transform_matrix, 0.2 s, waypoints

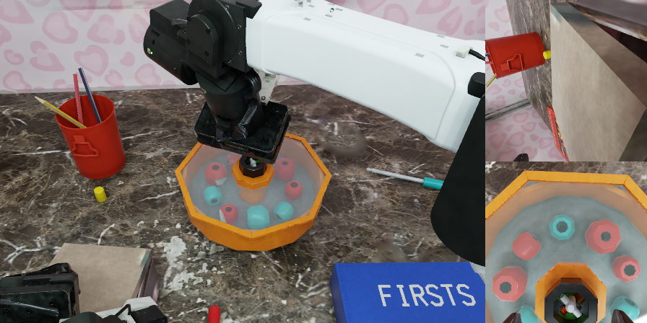R 371 -18 152, 39 -17 -91, -43 -90 -1, 59. L 174 200 123, 83 9 -55, -56 3 -83, 55. Camera -56 19 543, 71 -4 -70, -6 -100 0
right matrix: 0.815 -0.432 0.386 0.371 -0.396 -0.902 -0.173 -0.018 0.423 -0.012 -0.906 0.152; gripper: 0.059
left matrix: 0.062 -0.559 0.827 0.174 -0.995 0.027 0.093 0.200 -0.075 -0.829 -0.555 0.123; gripper: 0.055

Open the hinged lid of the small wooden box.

right gripper: 0.058
left matrix: 0.014 -0.623 0.782 0.189 -0.999 0.015 0.029 0.184 -0.030 -0.782 -0.623 0.149; gripper: 0.056
